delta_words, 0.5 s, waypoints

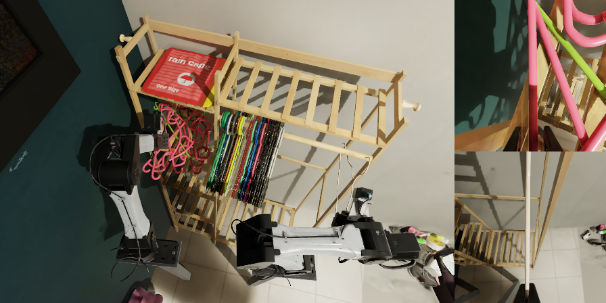R 361 724 219, 20 71 67, 96 0 -28, 4. L -290 899 599, -17 79 58, 98 19 3, 23. Camera 921, 1 86 51, 100 -1 0

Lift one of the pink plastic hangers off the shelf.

R right 2 away 4 tipaway 0 close 4 L up 7 tipaway 0 close 23
